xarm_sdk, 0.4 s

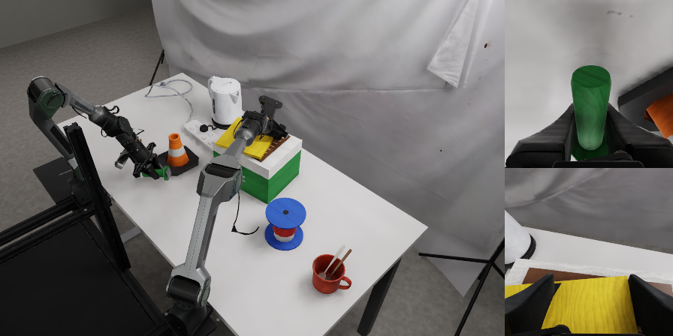R 574 15 189, 68 39 -63, 34 -92 -19, 75. L 211 217 50, 30 -36 -89, 77 63 1, 28. Camera -230 -798 1037, 49 55 -68, 75 -67 0
right.set_servo_cartesian([574.0, 14.6, 189.5, -162.8, -49.0, 7.4])
right.set_gripper_position(643)
left.set_servo_cartesian([210.9, 217.5, 50.1, 179.6, 27.6, 129.1])
left.set_gripper_position(237)

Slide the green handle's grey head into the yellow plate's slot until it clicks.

right.set_servo_cartesian([538.8, 54.6, 186.4, -162.4, -48.7, 15.9])
right.set_gripper_position(648)
left.set_servo_cartesian([213.0, 216.5, 80.2, 179.8, 27.8, 129.6])
left.set_gripper_position(138)
